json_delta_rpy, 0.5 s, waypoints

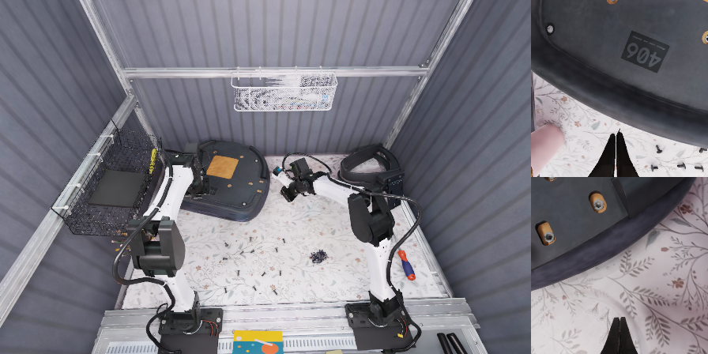R 475 -26 45, 37 45 -81, 75 -66 -3, 0. L 385 309 168, 24 13 -96, 10 -99 -11, 0. Camera -126 63 881, 64 -1 -77, -3 -100 -1

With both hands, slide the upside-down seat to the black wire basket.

{"right": {"position": {"x": 34.6, "y": 14.5, "z": 8.8}, "rotation": {"roll": 6.4, "pitch": -7.2, "yaw": 4.8}}, "left": {"position": {"x": 40.2, "y": 24.8, "z": -5.0}, "rotation": {"roll": 3.4, "pitch": -1.5, "yaw": 0.8}}}
